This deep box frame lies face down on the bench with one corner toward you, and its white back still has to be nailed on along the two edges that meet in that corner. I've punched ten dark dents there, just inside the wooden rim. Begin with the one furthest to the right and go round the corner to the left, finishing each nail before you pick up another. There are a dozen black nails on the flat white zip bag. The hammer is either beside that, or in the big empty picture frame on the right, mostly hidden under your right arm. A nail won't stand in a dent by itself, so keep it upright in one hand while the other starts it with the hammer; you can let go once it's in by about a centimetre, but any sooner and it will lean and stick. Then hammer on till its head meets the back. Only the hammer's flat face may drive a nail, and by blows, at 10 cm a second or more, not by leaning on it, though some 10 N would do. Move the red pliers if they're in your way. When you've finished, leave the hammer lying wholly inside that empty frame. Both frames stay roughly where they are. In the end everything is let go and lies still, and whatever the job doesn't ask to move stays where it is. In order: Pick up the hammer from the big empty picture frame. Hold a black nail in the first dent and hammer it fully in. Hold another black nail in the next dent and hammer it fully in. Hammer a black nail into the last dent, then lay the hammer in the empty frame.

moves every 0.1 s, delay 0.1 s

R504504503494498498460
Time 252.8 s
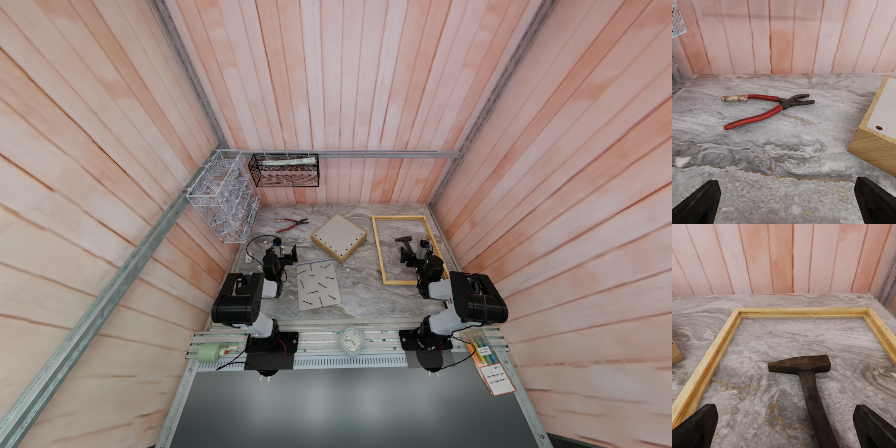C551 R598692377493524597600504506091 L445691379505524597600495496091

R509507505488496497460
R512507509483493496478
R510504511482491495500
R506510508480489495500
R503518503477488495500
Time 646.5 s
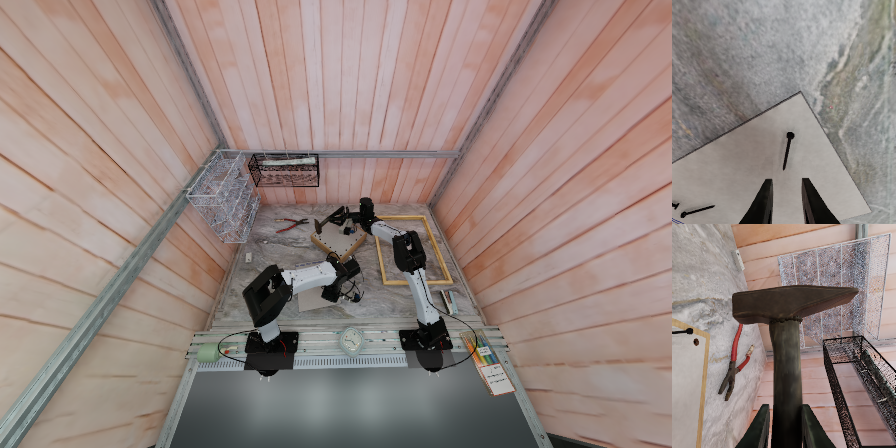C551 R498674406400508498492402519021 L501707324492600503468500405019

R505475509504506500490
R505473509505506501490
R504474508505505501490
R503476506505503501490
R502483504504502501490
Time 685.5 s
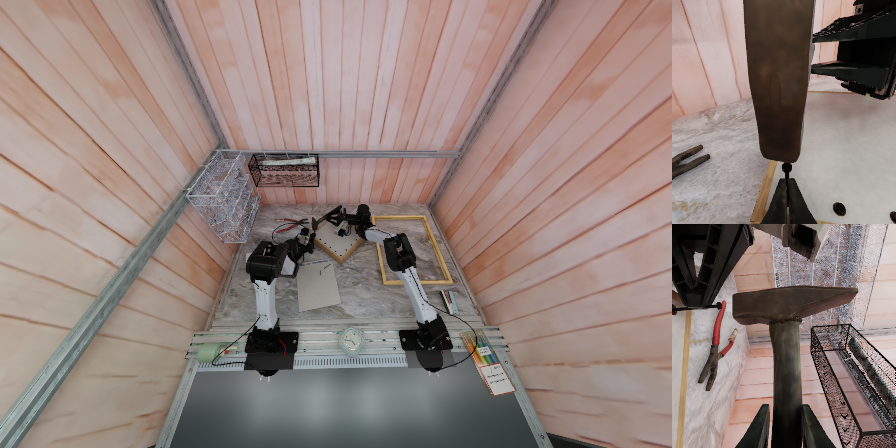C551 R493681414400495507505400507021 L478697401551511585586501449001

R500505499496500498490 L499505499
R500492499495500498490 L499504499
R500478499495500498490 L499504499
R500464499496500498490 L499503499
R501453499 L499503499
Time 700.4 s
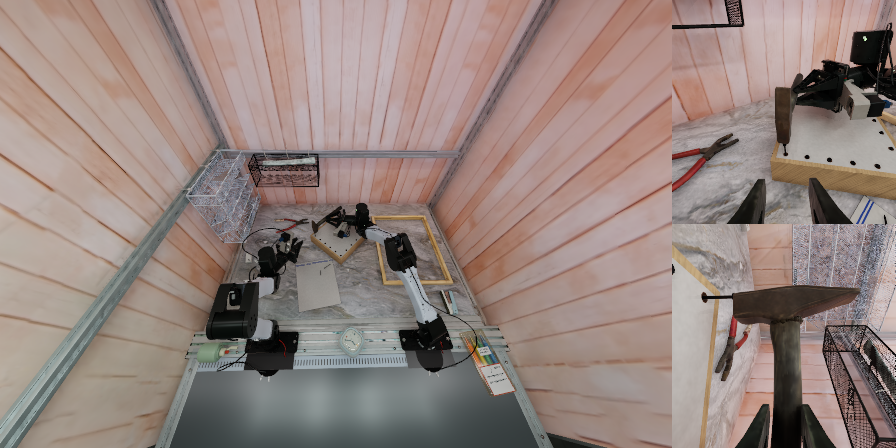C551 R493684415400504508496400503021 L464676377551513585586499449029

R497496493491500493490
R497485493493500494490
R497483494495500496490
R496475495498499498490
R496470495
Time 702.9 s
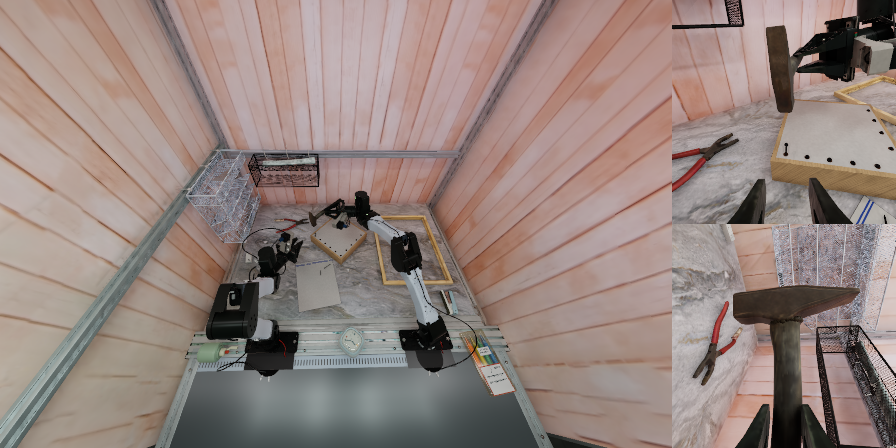C551 R492668413401511508490401511021 L464676377551513585586499449029

R501505501
R501505501
R501505501
R501505501
R501505501
R501504501
R501504501
R499515502499499498490
R498526503498499497490
R498541503498499497490
R498557503497499497490
R498572503496499497490
R499580502496499497490
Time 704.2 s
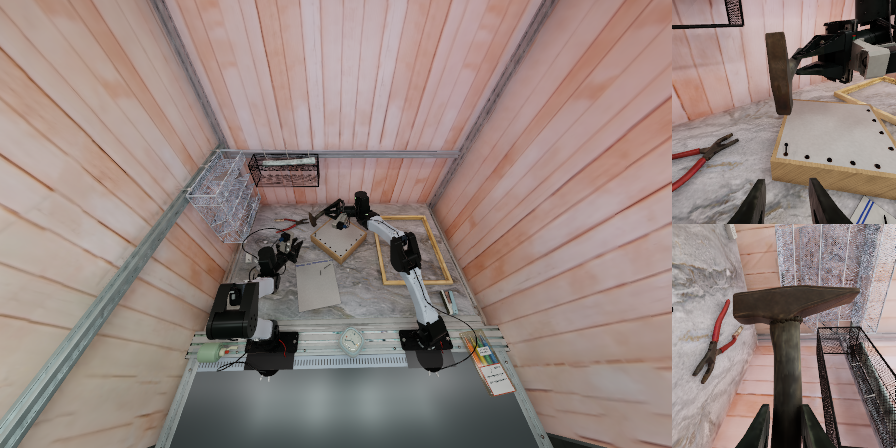C551 R492672414401512507489401509021 L464676377551513585586499449029

R499581500496499498490
R500575499497499498490
R500567499
R501531498
R501507497496500496490
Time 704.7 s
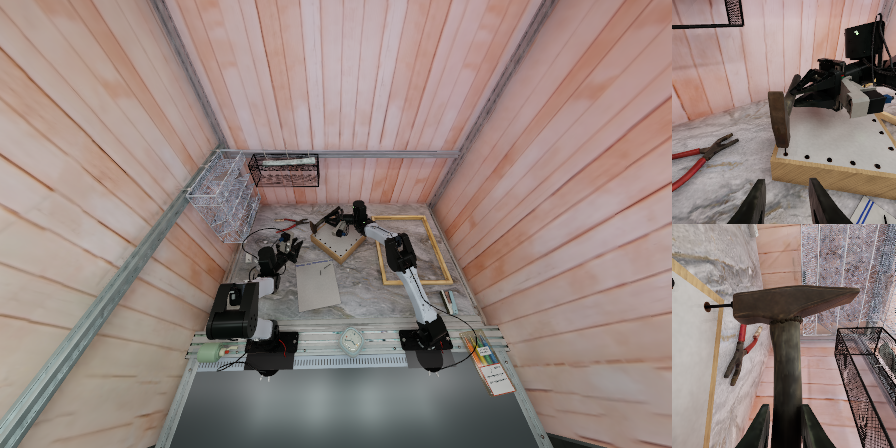C551 R491684414401510506491401507021 L464676377551513585586499449029

R502485497494501495490
R502462497494501494490
R502478499496501495490
R502495500
R502519500
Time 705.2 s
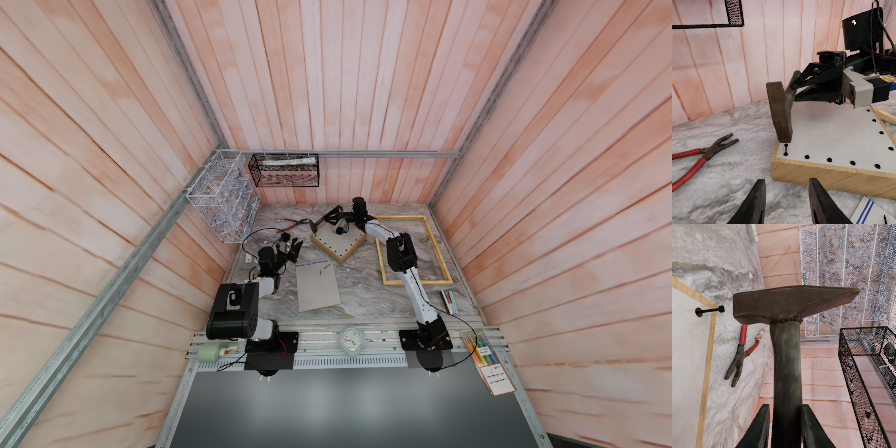C551 R491680414401514505486402512021 L464676377551513585586499449029

R501541500
R501554501
R501561502
R501568502
R501537500497501498490
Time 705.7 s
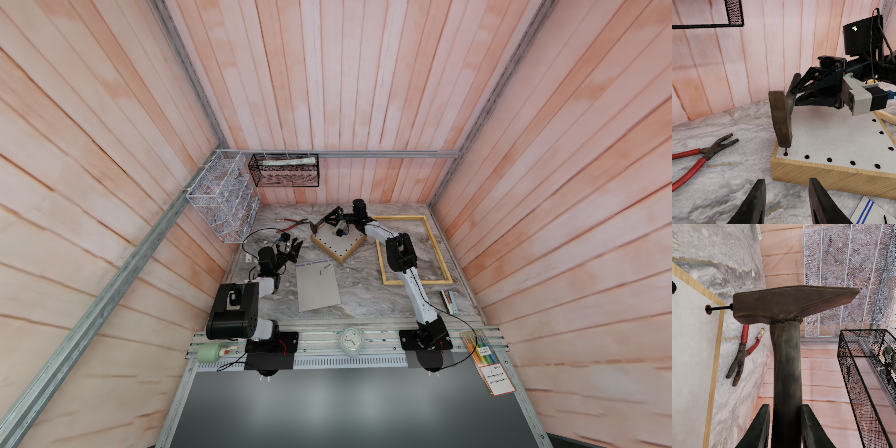C551 R491684414401512505488401507021 L464676377551513585586499449029

R502509499495502496490
R502487499493502494490
R502464498493502494490
R502480500495502495490
R502498500498502497490
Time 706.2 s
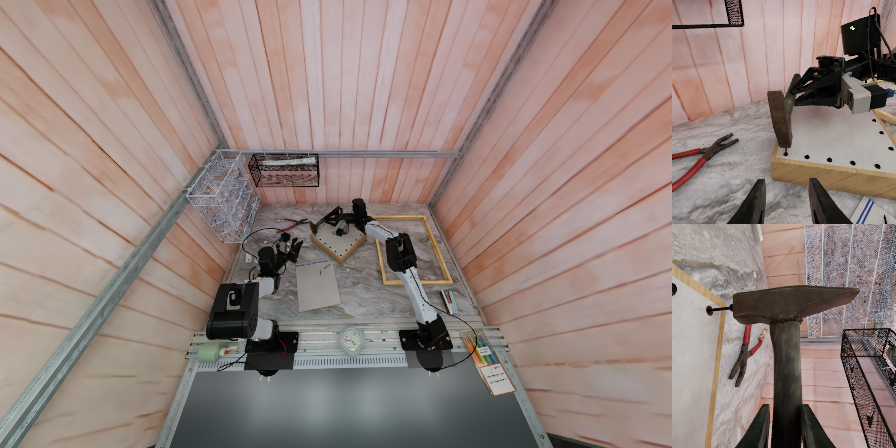C551 R491681414401516505485402512021 L464676377551513585586499449029

R502520499
R501541500
R501554501
R500558502
R500565502
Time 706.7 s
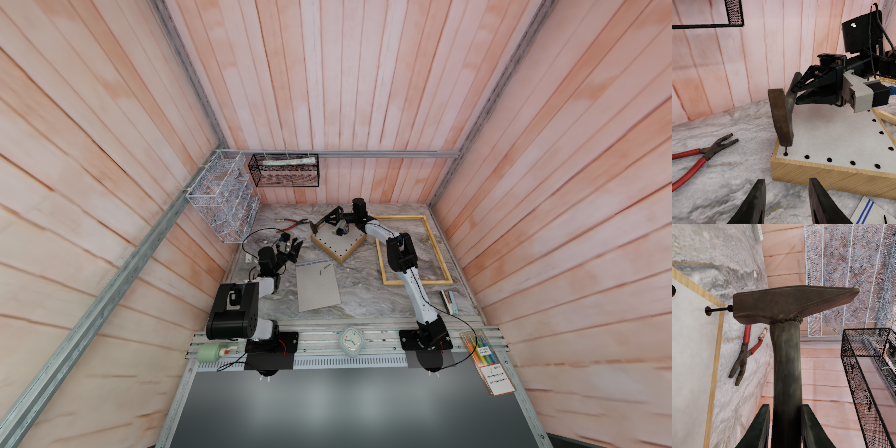C551 R492684414401515506486402510021 L464676377551513585586499449029

R501536500498501498490
R502512498495502495490
R502489498493502494490
R503466498493502493490
R502482499495502495490
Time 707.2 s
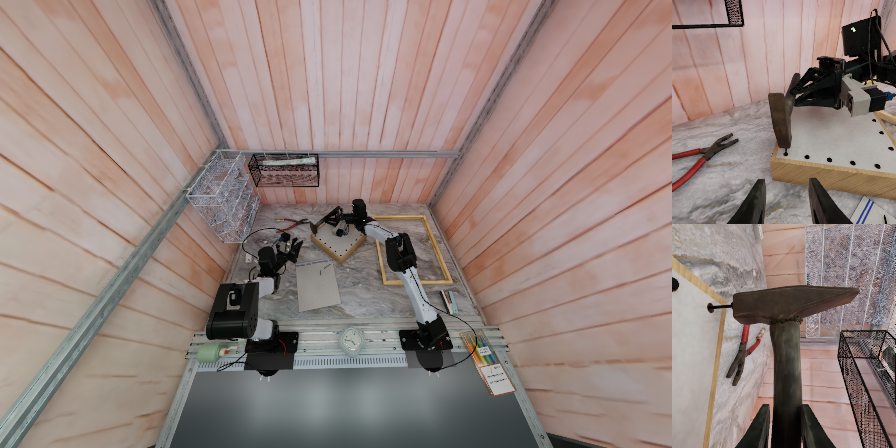C551 R491683414401516505484402511021 L464676377551513585586499449029

R501500499498502497490
R501522498
R501543499
R500554500
R499556501
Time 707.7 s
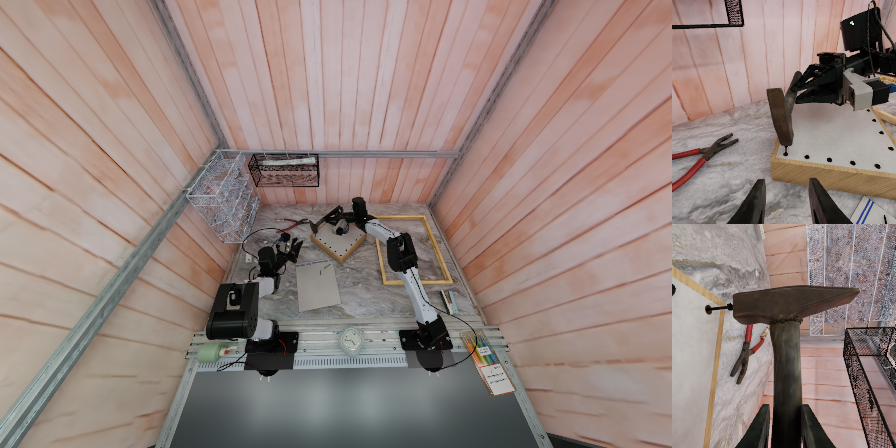C551 R492683414402518506483402512021 L464676377551513585586499449029

R499563501
R500538499497501497490
R501514498494501495490
R501492497492502493490
R501469497492502493490
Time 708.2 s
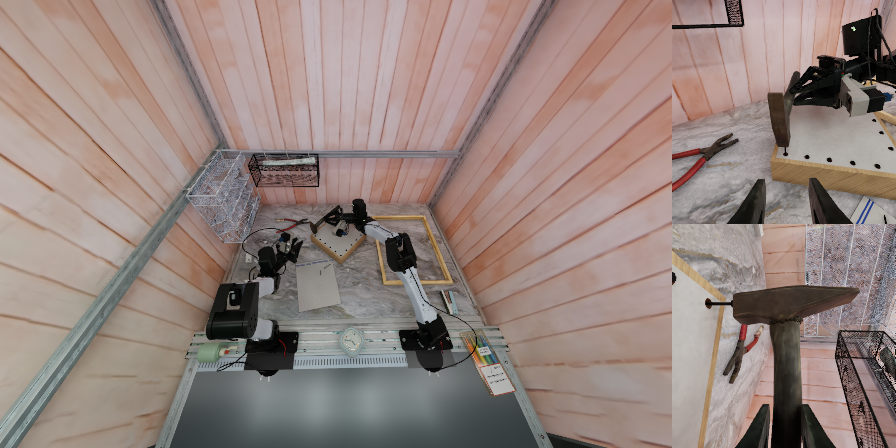C551 R491683414401514506486401506021 L464676377551513585586499449029

R501485498494502494490
R501501498498501497490
R500522497
R500541497
R499552498
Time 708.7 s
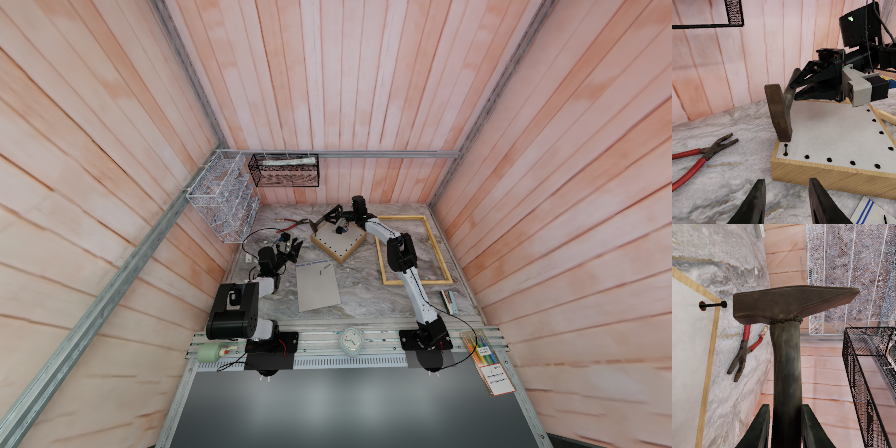C551 R492683414402519506482402512021 L464676377551513585586499449029

R499556500
R499565500
R499541498496501496490
R501516497493502494490
R501494497491502493490
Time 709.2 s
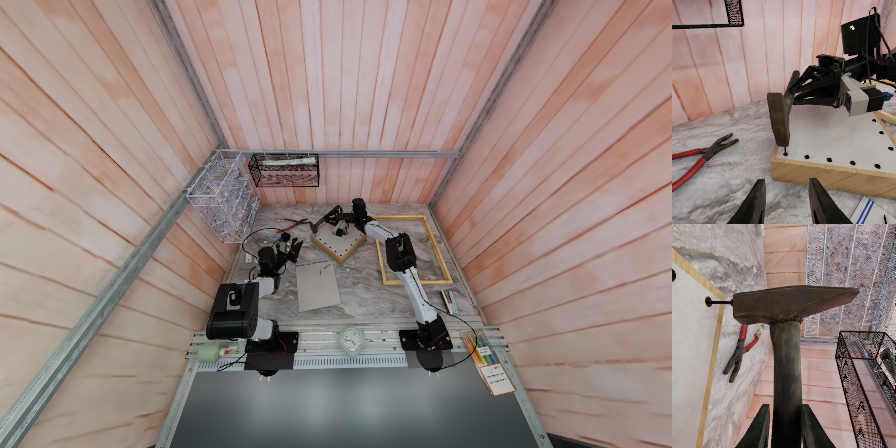C551 R491683415401514506486401505021 L464676377551513585586499449029

R501471496491502492490
R501487497494502494490
R500505497497501496490
R500528496
R499547496497501498490
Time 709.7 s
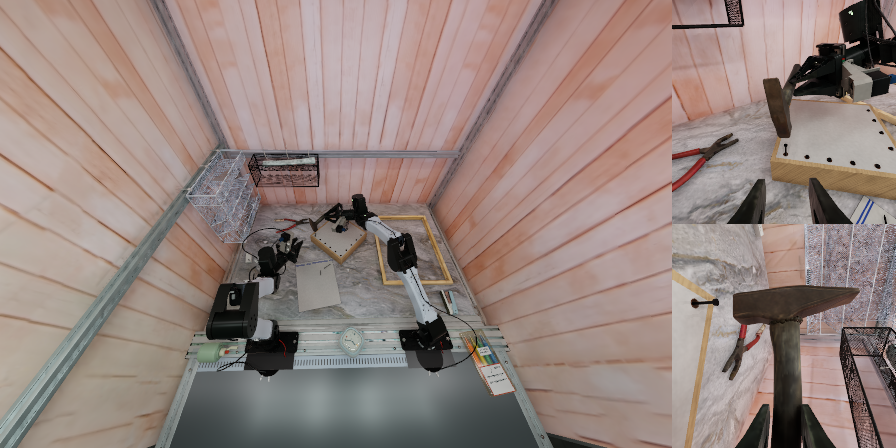C551 R492680415402520506481402511021 L464676377551513585586499449029

R499558497498501498490
R498559499
R498567499498501497490
R499543498495501496490
R501519497493501494490
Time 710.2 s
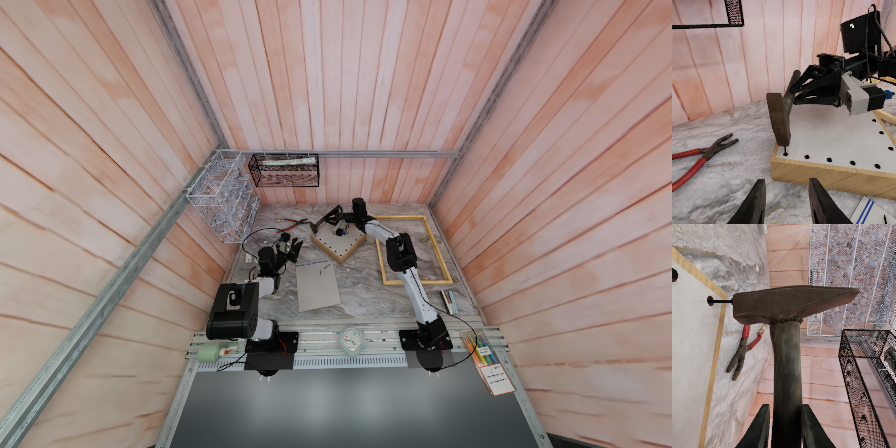C551 R491683415401516507485401505021 L464676377551513585586499449029

R502497496491501493490
R502475496491501494490
R502476496493501495490
R501478496497501497490
R501484496
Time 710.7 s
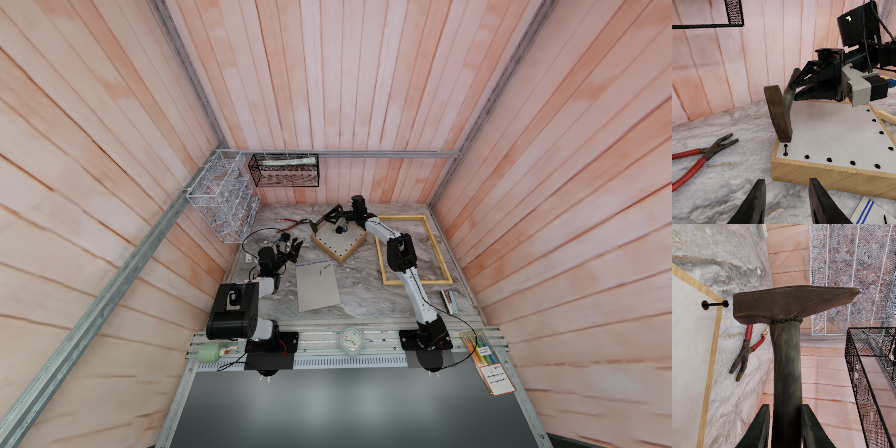C551 R492680414402521506480403512021 L464676377551513585586499449029

R501490497
R500492498
R500490498
R500489498
R499488498
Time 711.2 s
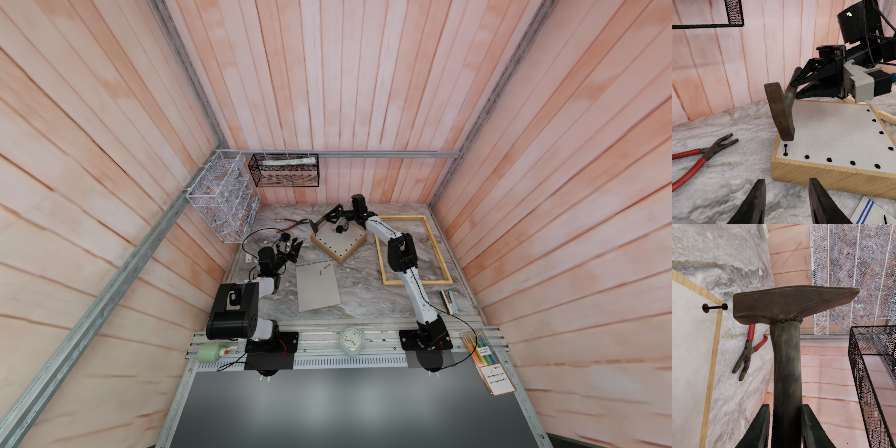C551 R492680414403523506478404515021 L464676377551513585586499449029

R499490499
R499495499
hold
R499504499
R499505499
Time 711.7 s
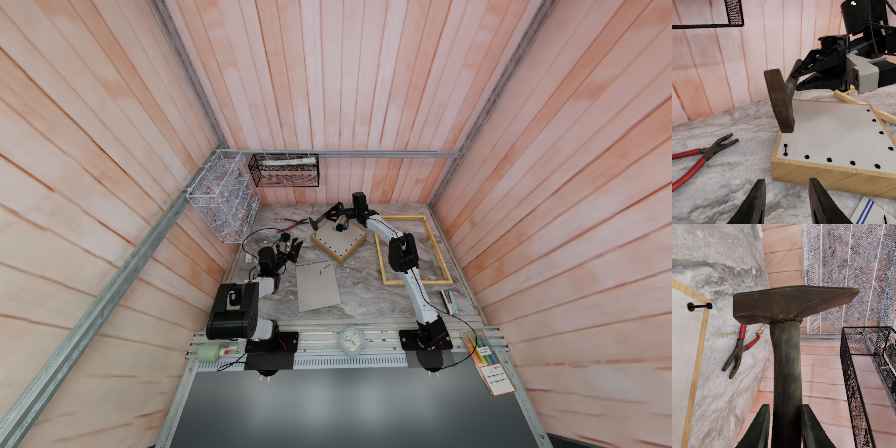C551 R492676414403522507479403512021 L464676377551513585586499449029

R499505499
R499504499
R499504499
R500504500
R500504500
R500504500
R500504500
R500496501499498505490
R500488501499496509490
R500481501499493514490
R500478501499491516490
R501502501498493513490
R501529502498495508490
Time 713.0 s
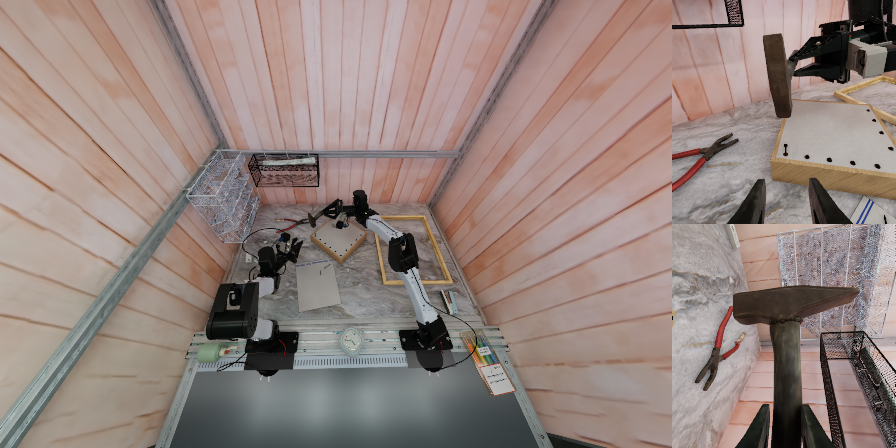C551 R490666413400508501492401509021 L464676377551513585586499449029

R502556505497497503490
R502575507494499500490
R503584508493501498490
R504583508493502498490
R505577507495502499490
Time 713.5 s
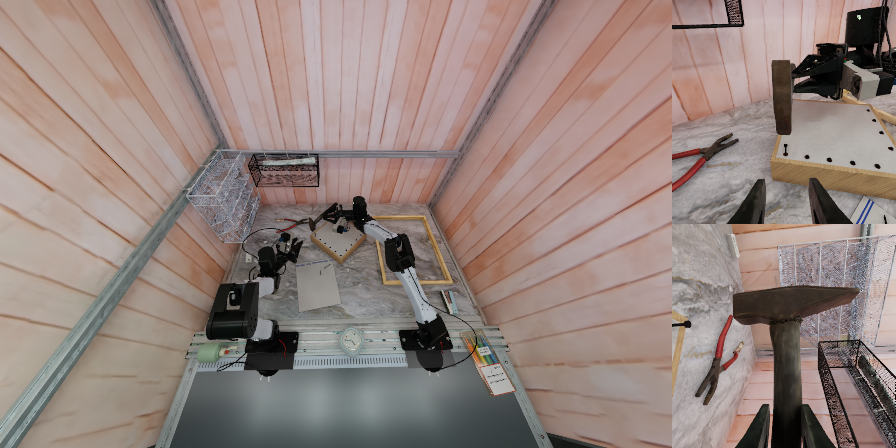C551 R489680412400505497495401509021 L464676377551513585586499449029

R505572507497502499490
R505571506497502499490
R506541505496502498490
R506519506493503496490
R506498506491504495490
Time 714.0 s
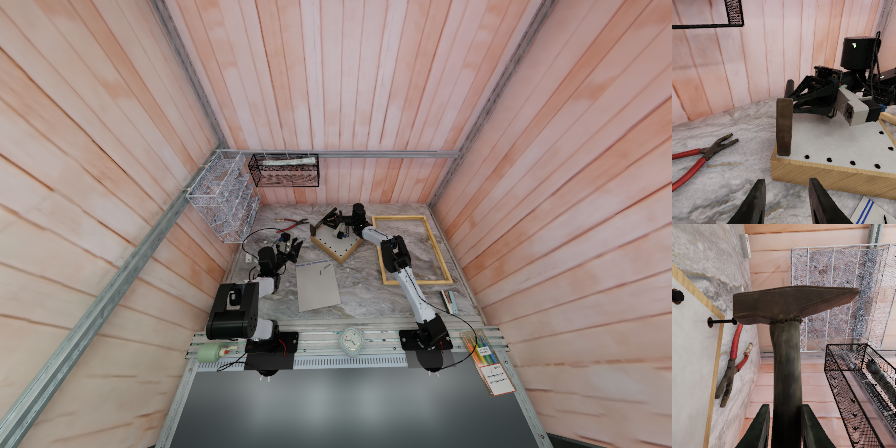C551 R489686412400501495499400504021 L464676377551513585586499449029

R506478506491504494490
R506457505493504495490
R506436505496504497490
R505457507500504499490
R505488508501504500490
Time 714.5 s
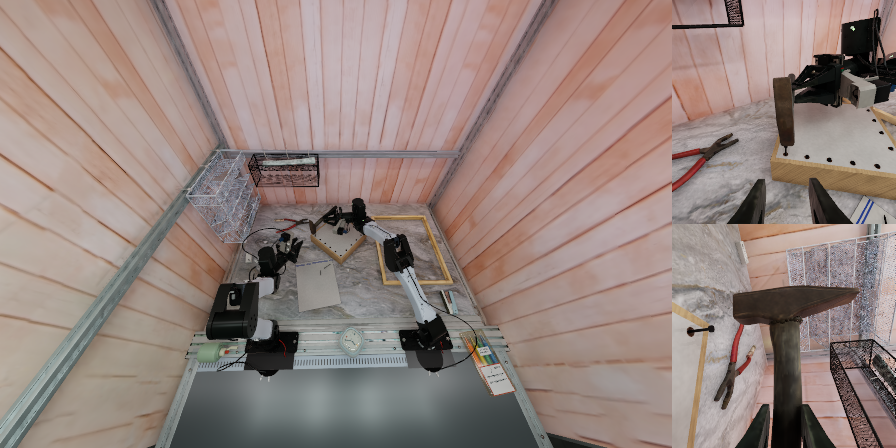C551 R489674412400505495494401511021 L464676377551513585586499449029

R505525508499504499490
R504552509497504498490
R504566509496504498490
R503573510497504498490
R504581510496504498490
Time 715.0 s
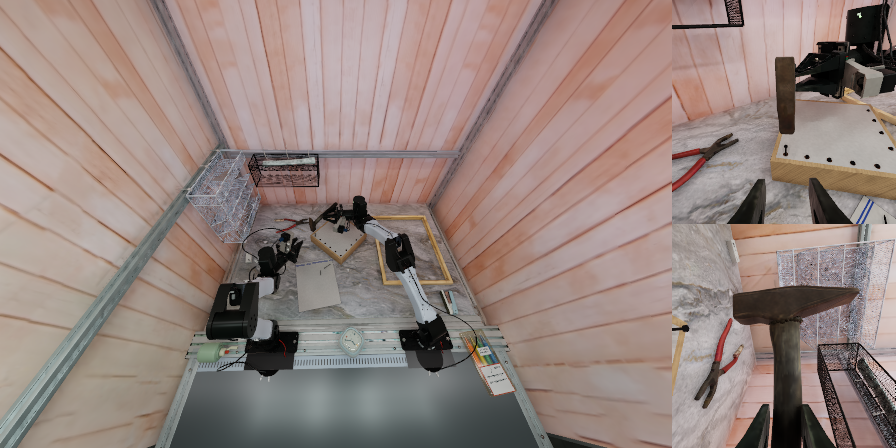C551 R490676412400504495496400508021 L464676377551513585586499449029

R504583510495504497490
R505581509496504498490
R505540508497504498490
R505517507494504496490
R506497507491505494490
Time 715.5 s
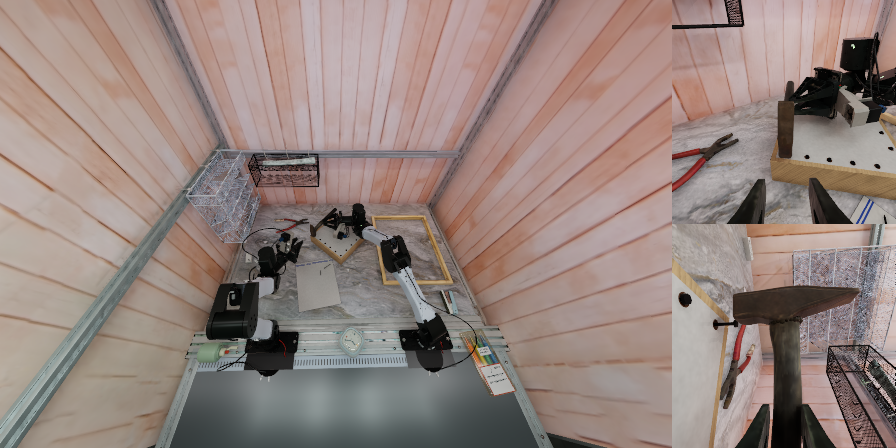C551 R489687412400502494498400505021 L464676377551513585586499449029

R506476507491505494490
R506455507493505495490
R505435507497505497490
R505457508500505498490
R505489508501505499490
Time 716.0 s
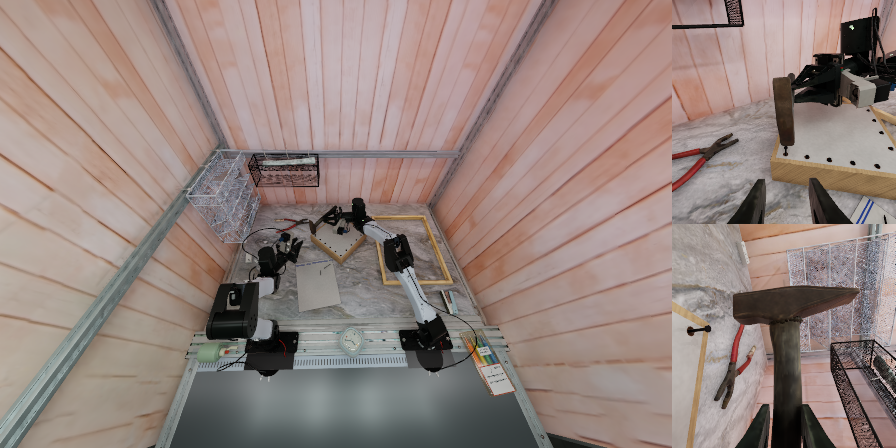C551 R489674412400506495494401511021 L464676377551513585586499449029

R505527507499504498490
R504555509496504498490
R504567509496504498490
R503572510497504498490
R503579510496504498490
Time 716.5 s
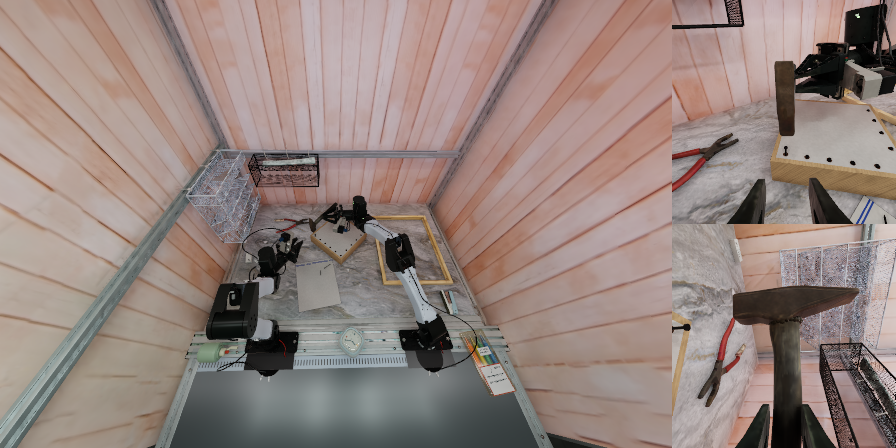C551 R490678412400505495495400508021 L464676377551513585586499449029

R504582509495504497490
R504580508496504498490
R505541507496504498490
R505516507494504496490
R505496507492505494490
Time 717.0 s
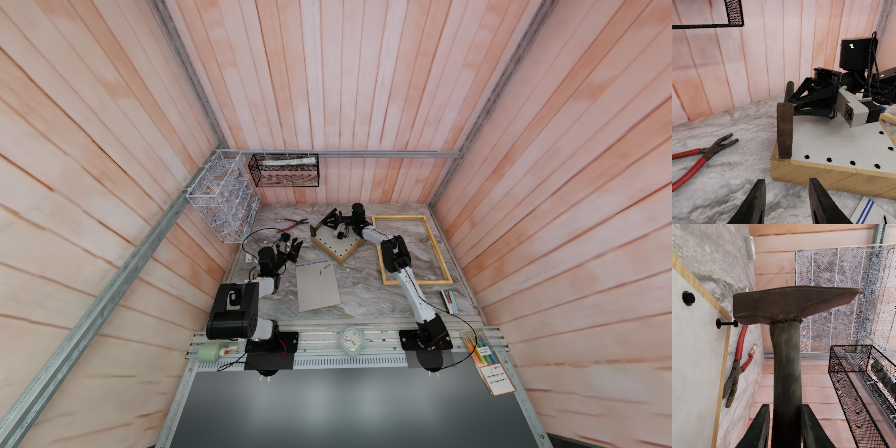C551 R489687412400503495497400505021 L464676377551513585586499449029

R505475506492505494490
R506454506493505495490
R506434507497505497490
R505456508500504498490
R505488507501504499490
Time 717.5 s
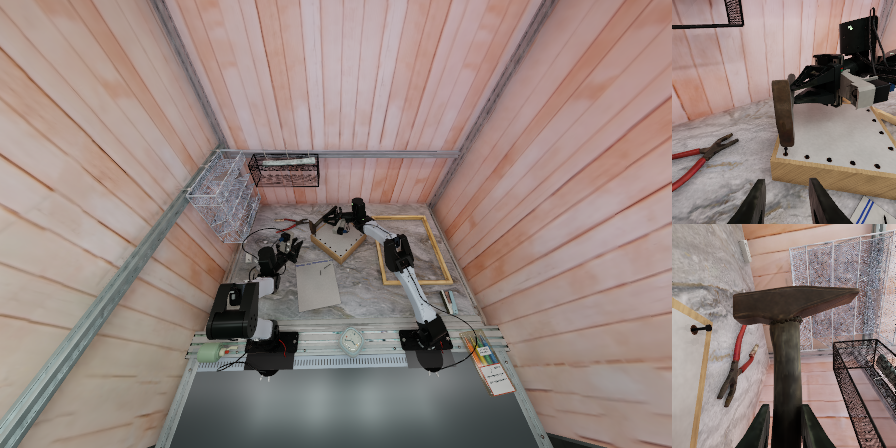C551 R489675412400507496492401511021 L464676377551513585586499449029

R505526506499504498490
R504555508496504497490
R504565508496504497490
R503566510498504499490
R503574510498504499490
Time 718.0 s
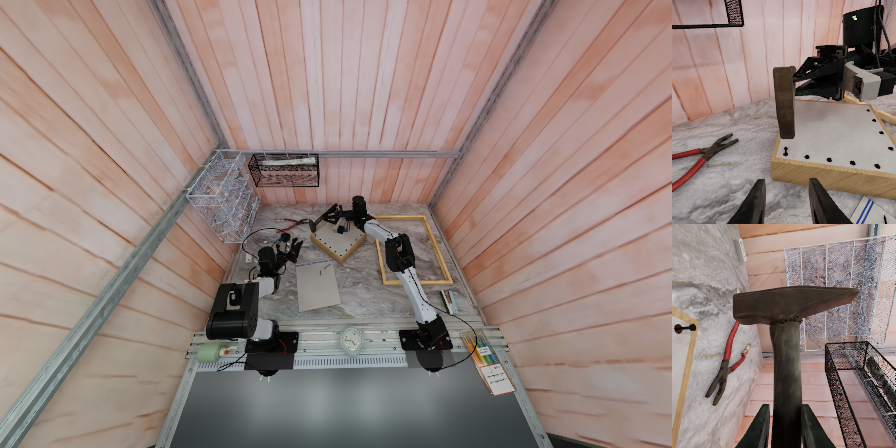C551 R490679412400507496493401509021 L464676377551513585586499449029

R503581510497504498490
R504583508495504497490
R505543507496504497490
R505515506494504496490
R506495506492504495490
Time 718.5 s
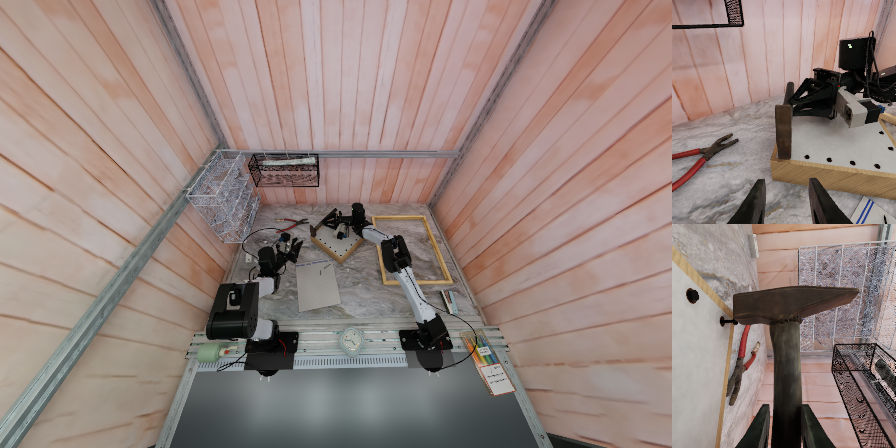C551 R489688412400505495495400505021 L464676377551513585586499449029

R506474506492504494490
R506453506494504495490
R505431506498504497490
R505453506501504499490
R505487505501504499490
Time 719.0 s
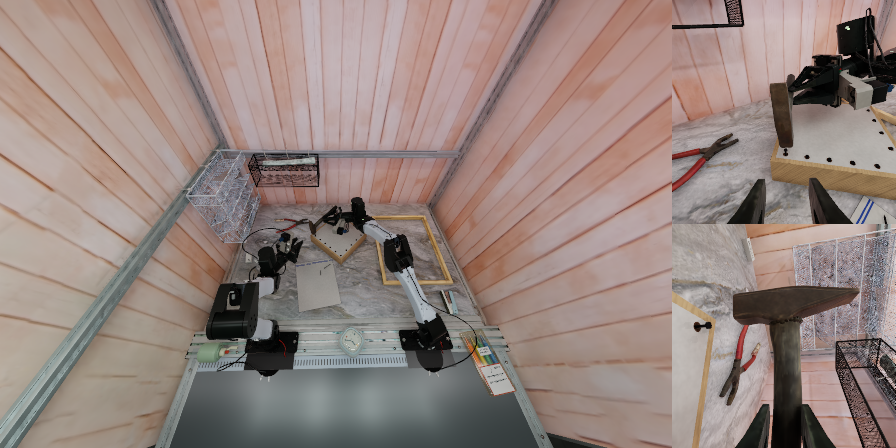C551 R489678413401509496490401512021 L464676377551513585586499449029

R505526505499503498490
R504556507496503497490
R504568508495504497490
R503572509497504498490
R503579510497504498490
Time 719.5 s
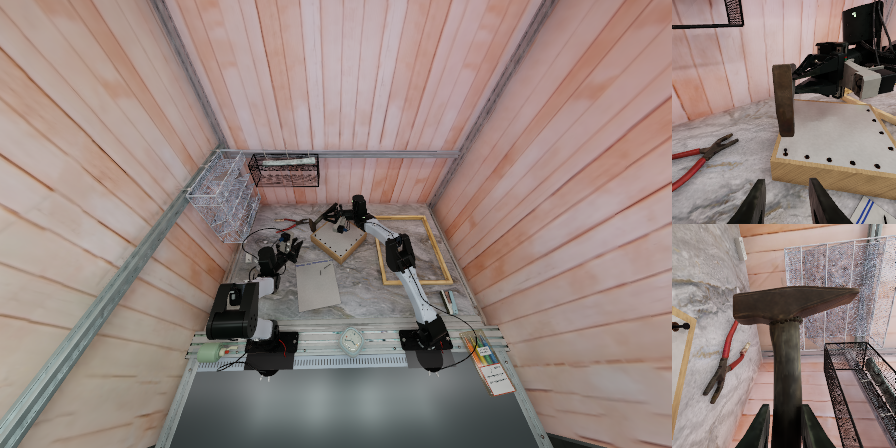C551 R490679412400508496491401508021 L464676377551513585586499449029

R504582510496504498490
R504581509496504498490
R505541507496503497490
R505514506495504495490
R505494506493504493490
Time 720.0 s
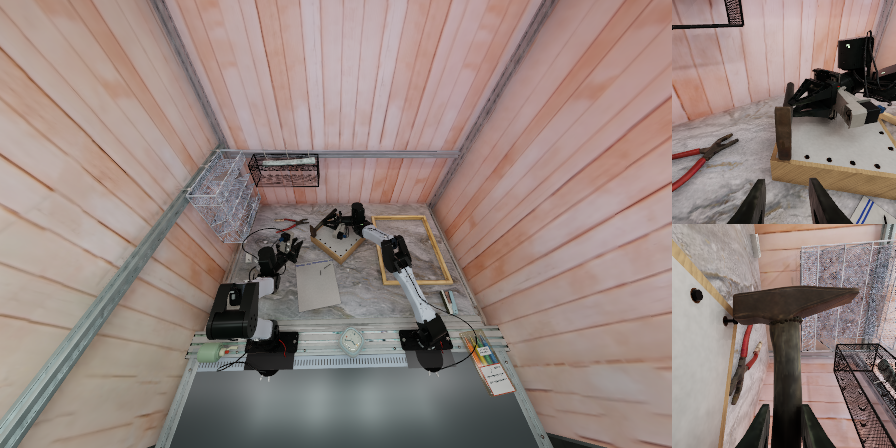C551 R489688412400506495494400506021 L464676377551513585586499449029

R505474505493504493490
R506453506494505494490
R506433505497504496490
R506440505500504498490
R506458504501503498490
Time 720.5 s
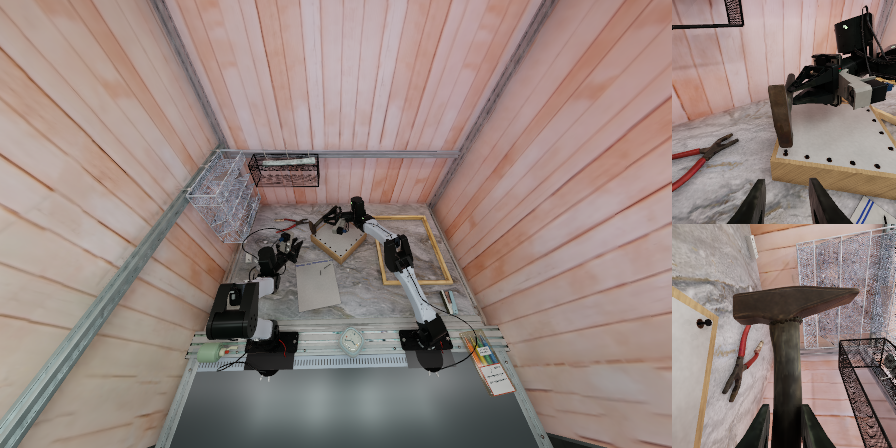C551 R489675413401511497488401511021 L464676377551513585586499449029

R506485503499503498490
R505504505496503497490
R505511506495503497490
R505509506496503497490
R504507505498502498490
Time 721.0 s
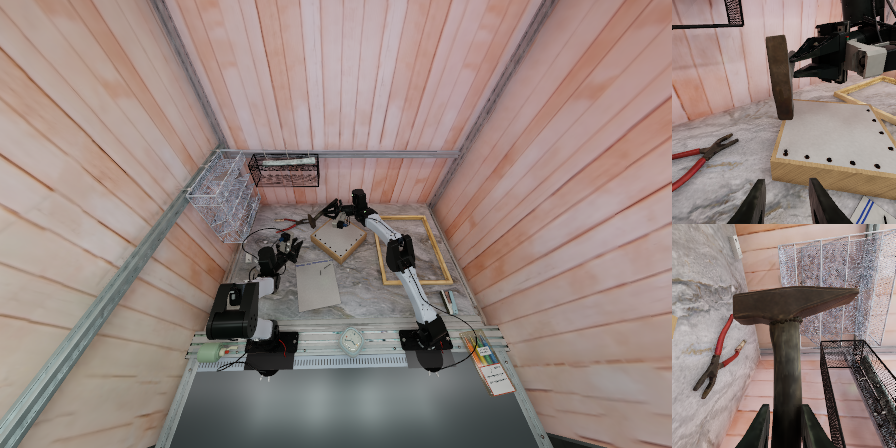C551 R490670413401513497487401511021 L464676377551513585586499449029

R502504503
R502502503
R501500502
hold
hold
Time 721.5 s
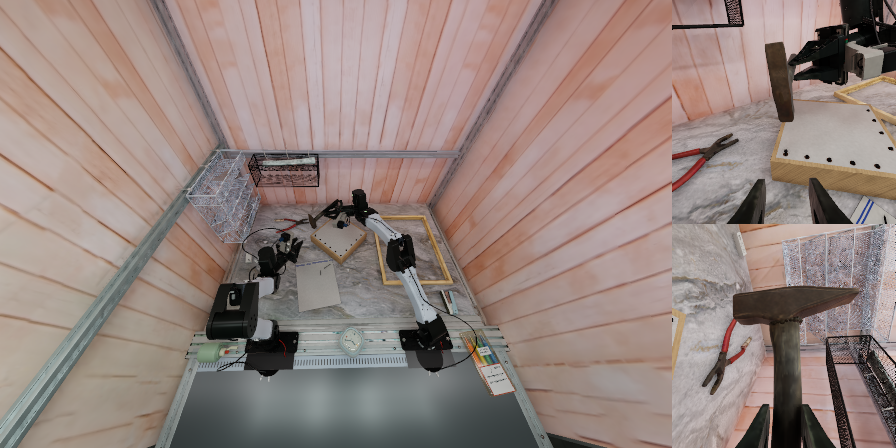C551 R491671414401514499486402513021 L464676377551513585586499449029

hold
R499502500
R499503500
R499504500
R499505500
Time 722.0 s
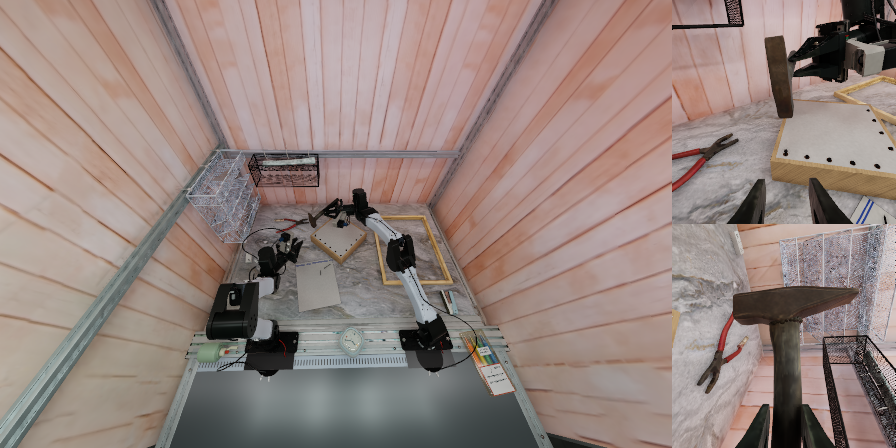C551 R491669414401513499487402511021 L464676377551513585586499449029

R500506500
R500506500
R502508500499502499490
R504510500498504499490
R503525501498504499490
R503528501499504499490
R502520502504503502490
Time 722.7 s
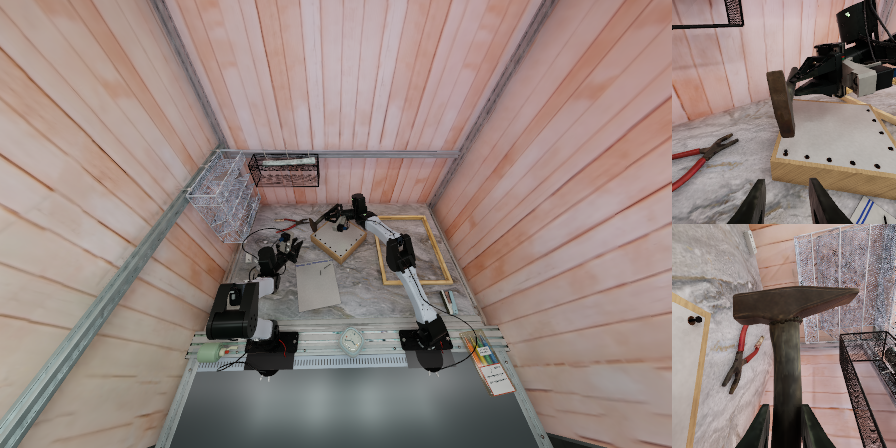C551 R491681413401517500483403518021 L464676377551513585586499449029

R501521502505502503490
R501529502504502502490
R501537503503501502490
R500548503
R501557502
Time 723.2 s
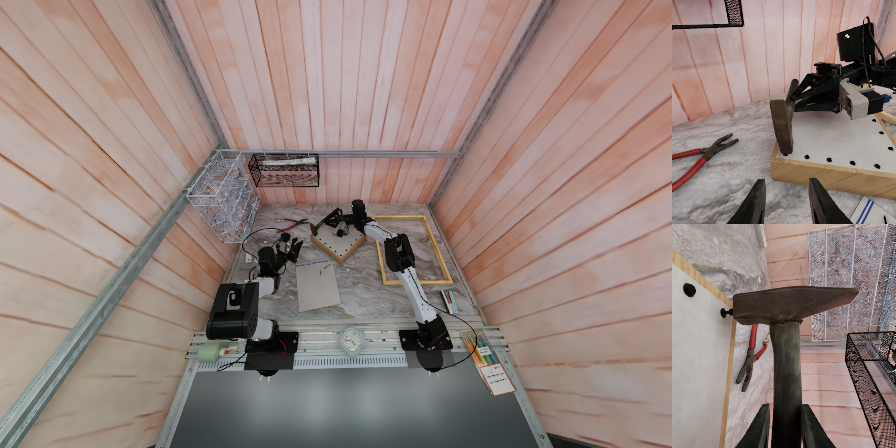C551 R491688414401513501488401511021 L464676377551513585586499449029

R502566501497502498490
R503543500495503496490
R503520500492504493490
R504500500490505492490
R504479500490505491490
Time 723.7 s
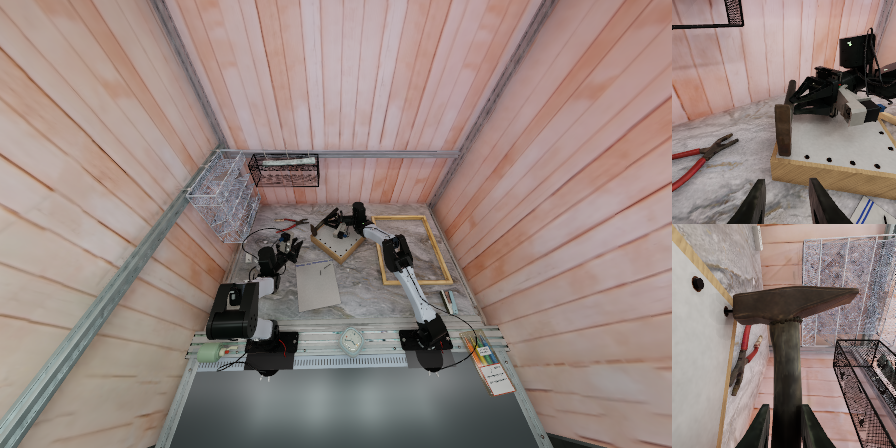C551 R491688414400509499491401506021 L464676377551513585586499449029

R504458500492505492490
R504437500495504494490
R503453499499503497490
R503473498
R503499497
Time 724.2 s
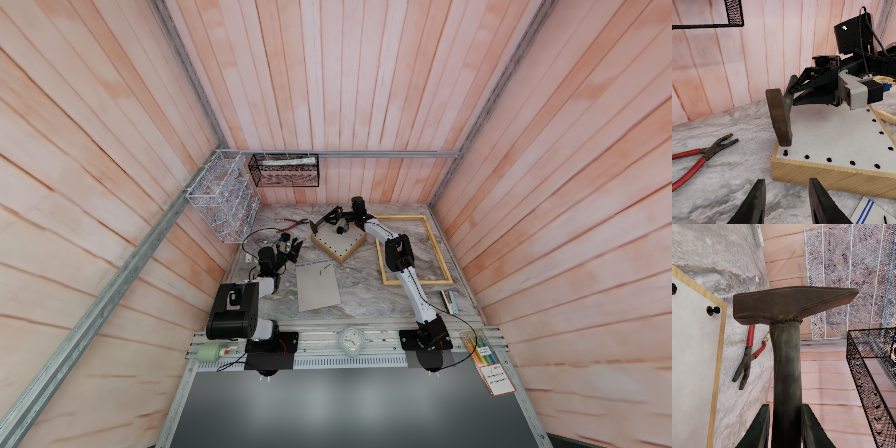C551 R491681415401516501484402514021 L464676377551513585586499449029

R503522498
R502533499
R501537501
R500544502
R500554501
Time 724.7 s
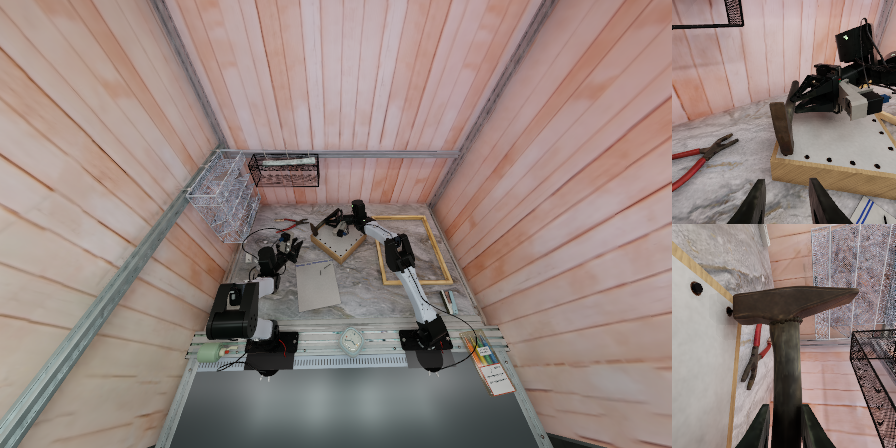C551 R491688414401514502486402511021 L464676377551513585586499449029

R501568500498501498490
R502545499495503496490
R503522499491504493490
R504502500489505491490
R505481500489505491490
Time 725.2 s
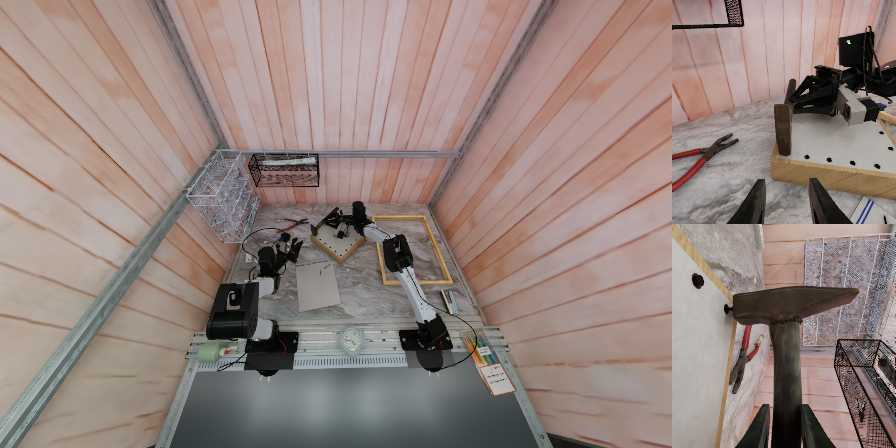C551 R491688414401510499490401506021 L464676377551513585586499449029

R505460500492505492490
R504439499495504494490
R503455498499503497490
R503474498
R503499497
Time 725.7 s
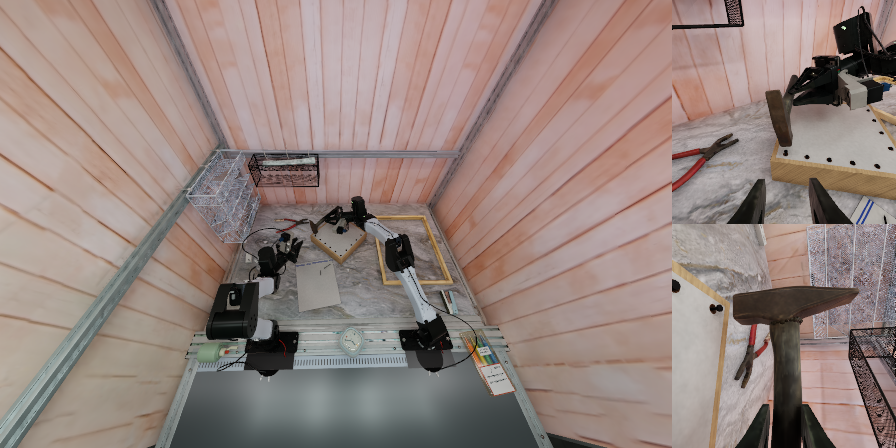C551 R492682415402517502483403514021 L464676377551513585586499449029

R503522498
R502533499
R501535500
R500542501
R500555501
